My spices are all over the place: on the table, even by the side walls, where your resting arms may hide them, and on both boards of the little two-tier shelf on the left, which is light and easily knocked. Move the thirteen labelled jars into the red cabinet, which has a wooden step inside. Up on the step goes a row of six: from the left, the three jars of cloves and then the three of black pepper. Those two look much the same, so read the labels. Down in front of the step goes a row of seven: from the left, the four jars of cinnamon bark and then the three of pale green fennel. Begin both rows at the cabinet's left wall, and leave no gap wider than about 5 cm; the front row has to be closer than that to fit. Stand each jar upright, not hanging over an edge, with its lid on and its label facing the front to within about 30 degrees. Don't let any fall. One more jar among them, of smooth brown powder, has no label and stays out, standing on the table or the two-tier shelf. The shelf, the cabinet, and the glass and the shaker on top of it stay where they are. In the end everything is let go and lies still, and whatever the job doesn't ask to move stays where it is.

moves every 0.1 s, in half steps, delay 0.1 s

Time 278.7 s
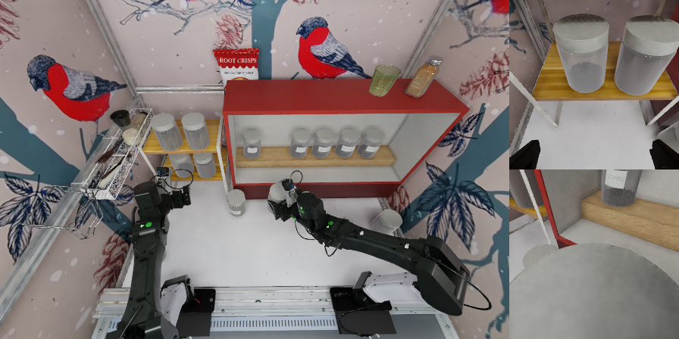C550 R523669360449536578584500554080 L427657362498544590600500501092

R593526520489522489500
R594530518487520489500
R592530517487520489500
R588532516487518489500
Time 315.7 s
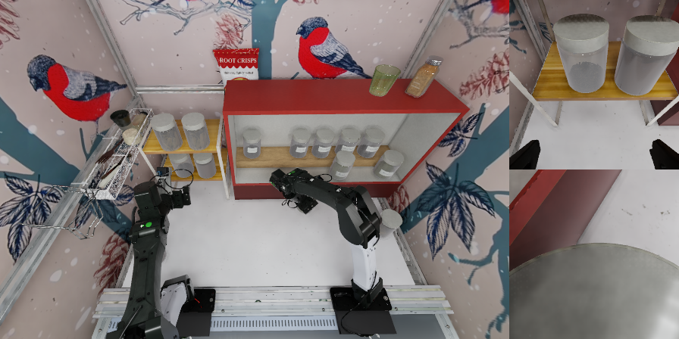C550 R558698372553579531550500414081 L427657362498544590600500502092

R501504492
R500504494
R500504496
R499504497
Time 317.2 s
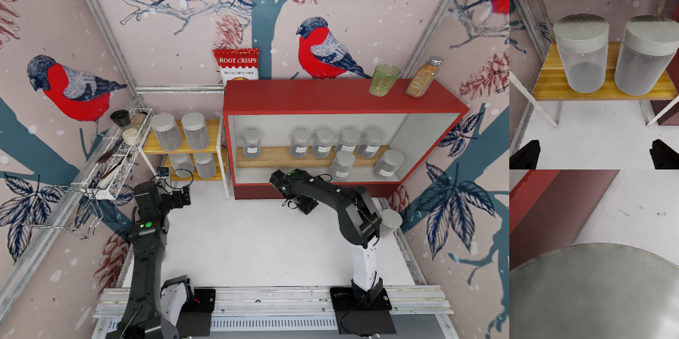C550 R559699370553579531555496416081 L427657362498544590600500502092

R519458523506444507500
R521464528508442507500
R520474532508440507500
R517484533507438505500
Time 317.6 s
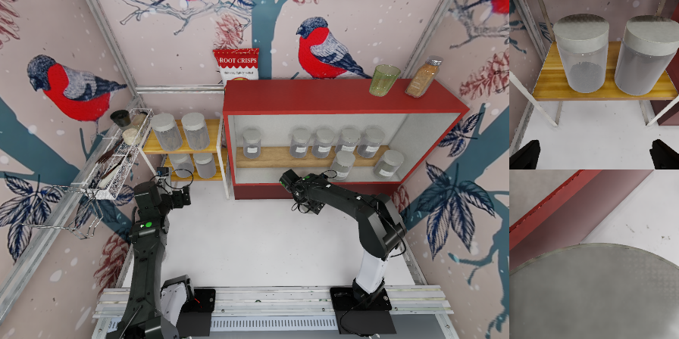C550 R564694370542580542574497433081 L427657362498544590600500502092

R512484535509436506500
R509480536512434507500
R509476538514434508500
R507474537516434509500
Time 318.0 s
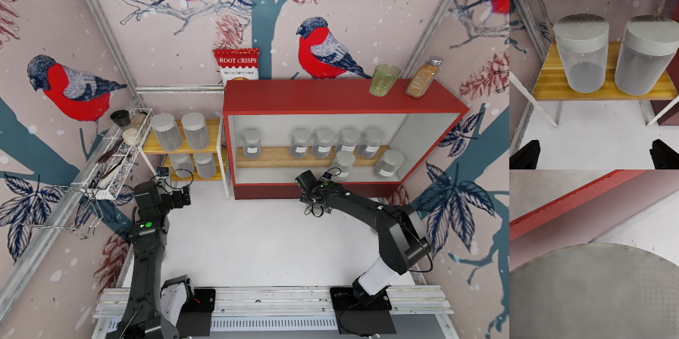C550 R570695370528582550589496455081 L427657362498544590600500502092

R504472538516432509500
R504474534519430507500
R503472531520430508500
R503472529521430506500
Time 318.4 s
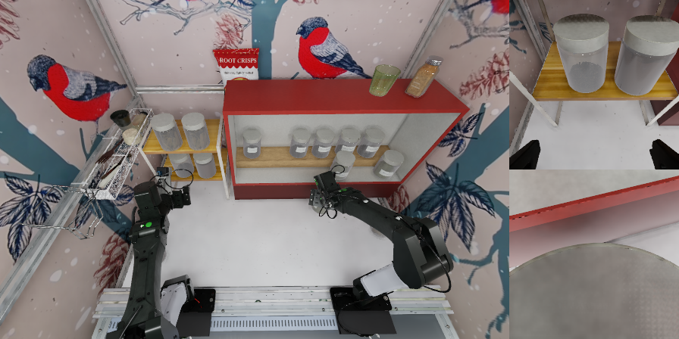C550 R575695370514583554597498477081 L427657362498544590600500502092

R503470531523428507500
R503470531525428508500
R502472527525428508500
R502480522523428507500
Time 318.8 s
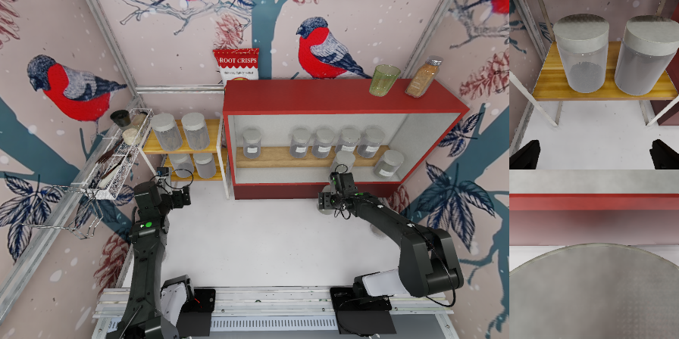C550 R581696370498584555600500504081 L427657362498544590600500502092

R503488519520428508500
R507480520523428507500
R508476523523428507500
R513482522523430507500
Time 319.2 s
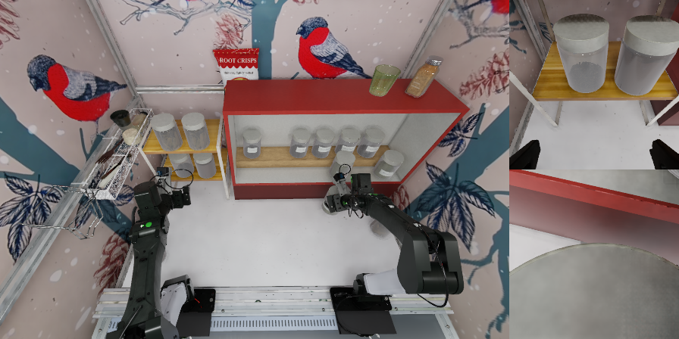C550 R588697370480583553595503532081 L427657362498544590600500502092

R515484523522434509500
R519488527522440509500
R522492530522444509500
R518500535522452511500
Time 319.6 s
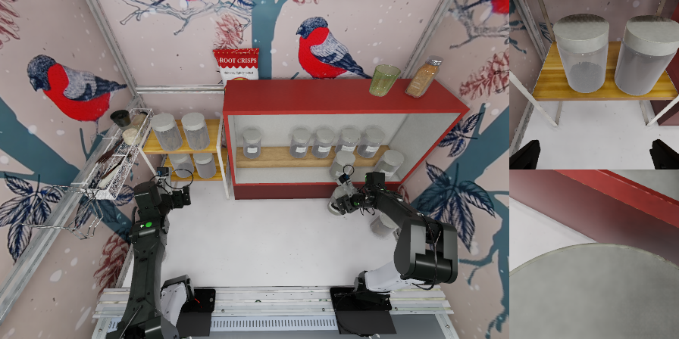C550 R595699371467582547585504553081 L427657362498544590600500502092

R512504535522460511500
R503502531520468510500
R496500522516476509500
R494498519515484506500
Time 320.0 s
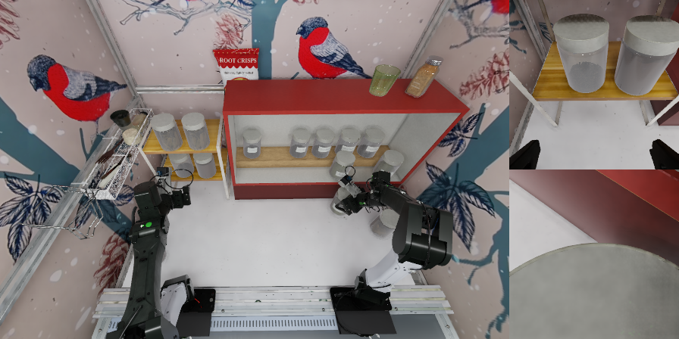C550 R598704373461582543578504563081 L427657362498544590600500502092

R495498517513488505500
R496500516513492505500
R499504514511494504500
R500506515511496504500
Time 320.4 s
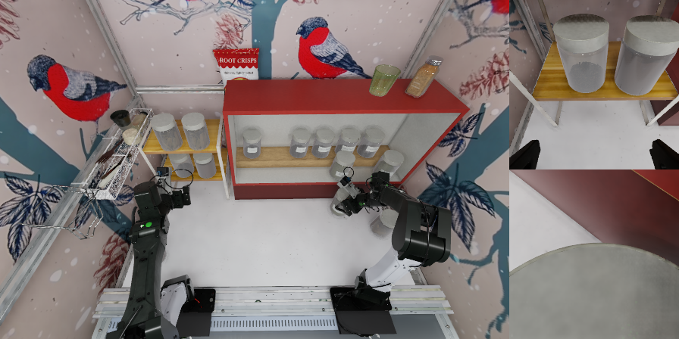C550 R598705373461582542576504565081 L427657362498544590600500502092

R501510513510496502500
R502512512508496501500
R500508511510496502500
R497504512509496504500
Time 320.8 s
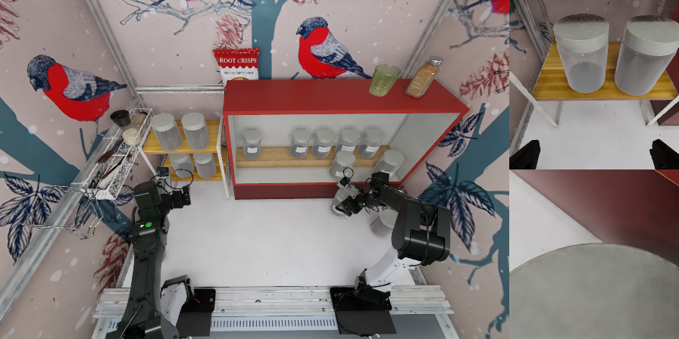C550 R599706373462583541577503564081 L427657362498544590600500502092

R497500512511494504500
R497500512510494506500
R497500514510494506500
R494498510510494506500
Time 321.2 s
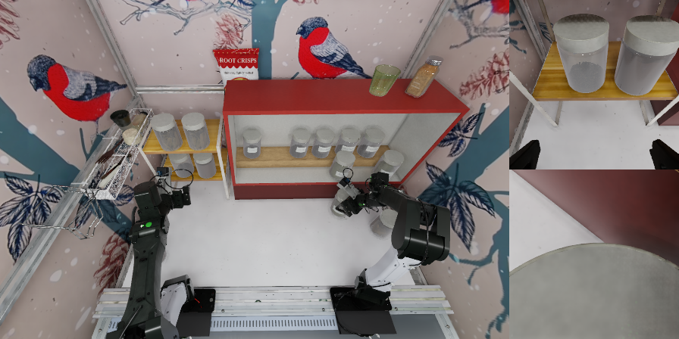C550 R599707374462583542576502565081 L427657362498544590600500502092

R493496508509496506500
R494496504506498507500
R495496502
R497496501
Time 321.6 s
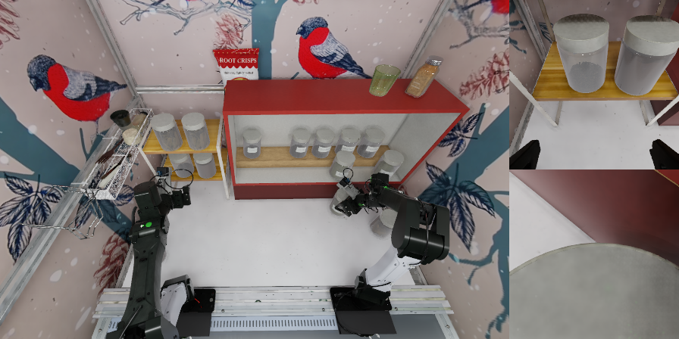C550 R599707375460581544575501566081 L427657362498544590600500502092

hold
hold
hold
hold
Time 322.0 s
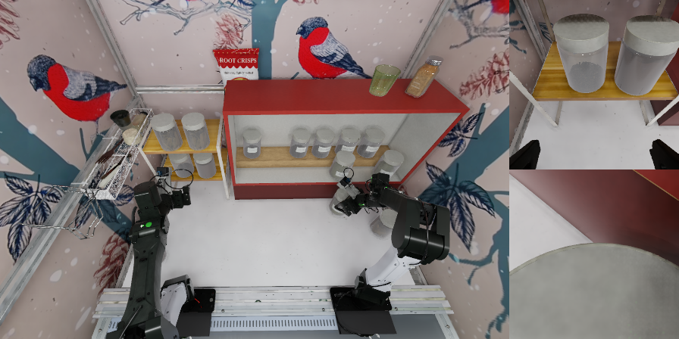C550 R598706375459580544575502566081 L427657362498544590600500502092

R501500498498500499514
R501500498498500499511
R503500499499500497508
hold
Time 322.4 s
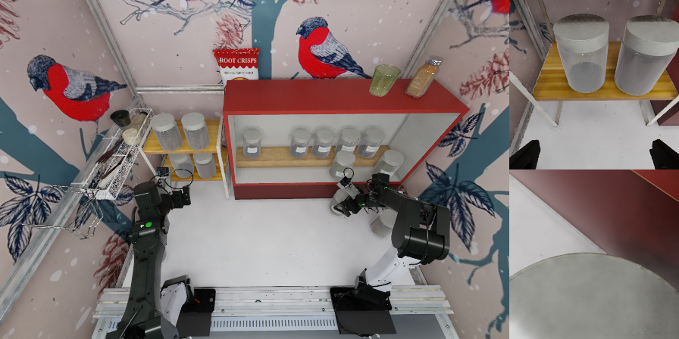C550 R598706375458579544575502566091 L427657362498544590600500502092

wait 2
R509480493
R516460487
R519452484
R519446484
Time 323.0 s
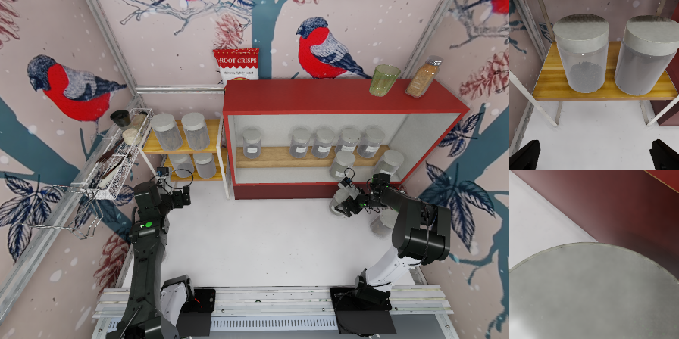C550 R600704374459580544575503566091 L427657362498544590600500502092

R514454480
R511462477
R510462476
R506460474
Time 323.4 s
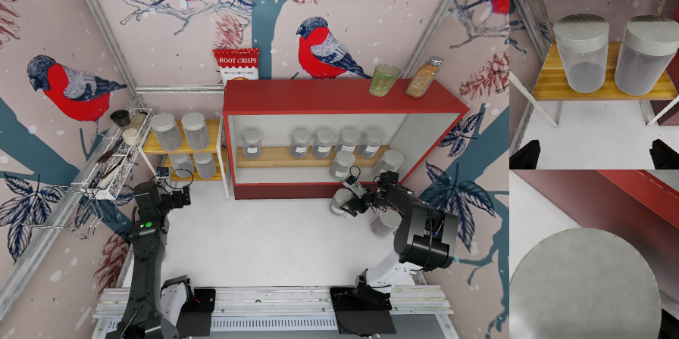C550 R603699371460581544576502565091 L427657362498544590600500502092

R506454468499496502500
R506450464499494504500
R517436468501498503500
R524426473505504504500
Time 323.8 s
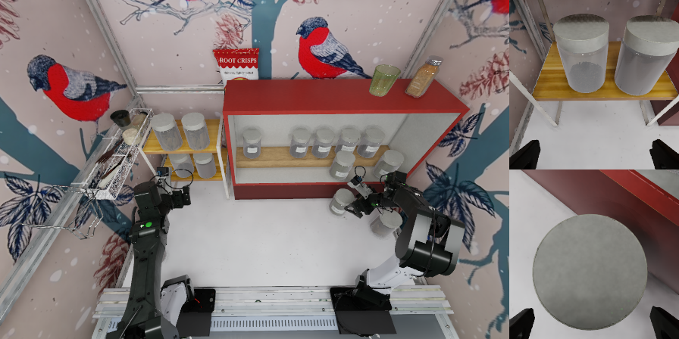C550 R606694367460581543575502566091 L427657362498544590600500502092

R521434478506514507500
R517446483507524509500
R500460496511532511500
R488468508517538511500
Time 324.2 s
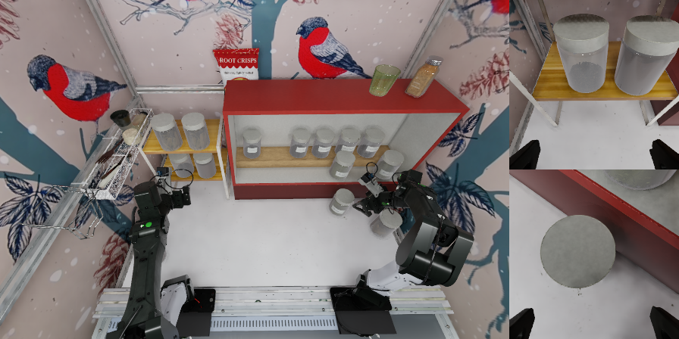C550 R610686365463579549580500560091 L427657362498544590600500502092

R483478510522546511500
R485480516524552510500
R488480519527556508500
R495478524529558507500
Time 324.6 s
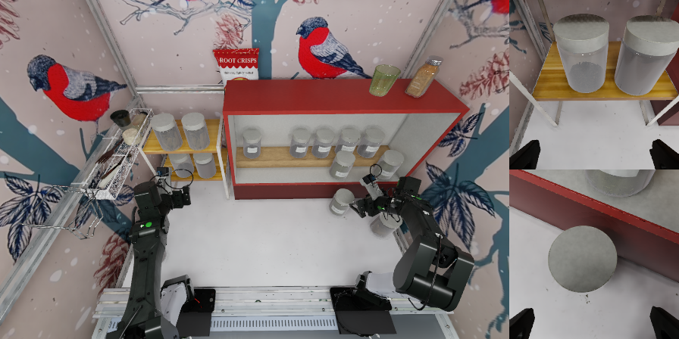C550 R606685363471573562591500542091 L427657362498544590600500502092

R501476524532560506500
R504474523535562505500
R507470520537562504500
R510466517540564503500
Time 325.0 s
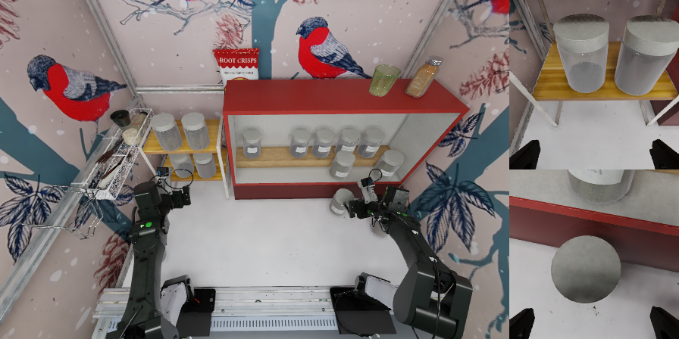C550 R602686363485565574598499520091 L427657362498544590600500502092

R516462515542564502500
R517460511546566503500
R513460505548564504500
R509462499549562502500
